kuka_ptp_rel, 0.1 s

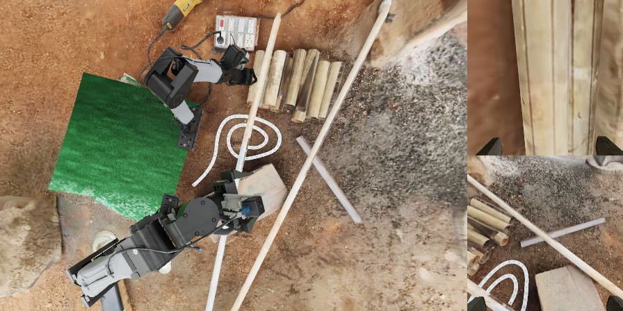R joints 47 86 110 -55 16 10, 310 42 514, 76 41 -50, 47 -88 -1, 92. L joints 61 94 38 1 20 -38, 222 508 124, 56 31 -77, 82 -5 57, 75. Camera 244 98 957, -1 5 -100, 97 24 0

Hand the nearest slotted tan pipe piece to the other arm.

L: PTP_REL {A1 -0.81, A2 1.71, A3 0.14, A4 1.81, A5 -0.50, A6 -0.74}
L: GRIP(74.0)
